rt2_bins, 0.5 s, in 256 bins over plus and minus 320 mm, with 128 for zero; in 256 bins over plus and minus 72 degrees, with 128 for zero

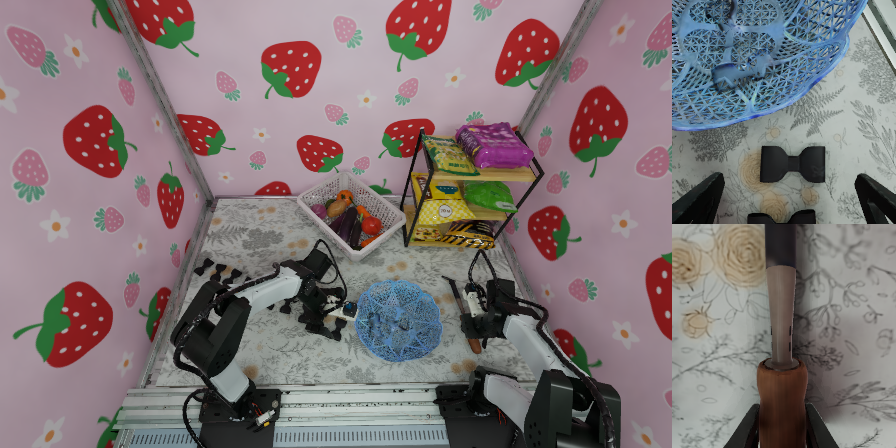R 184 -336 19, 27 2 -96, 5 -100 -1, 30. L 199 54 56, -21 -52 -83, -92 39 -1, 91. Camera -123 58 885, 63 -1 -77, -2 -100 0

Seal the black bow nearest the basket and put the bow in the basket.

0 142 133 170 107 122 150 223 128 128 128 128 128 128 0
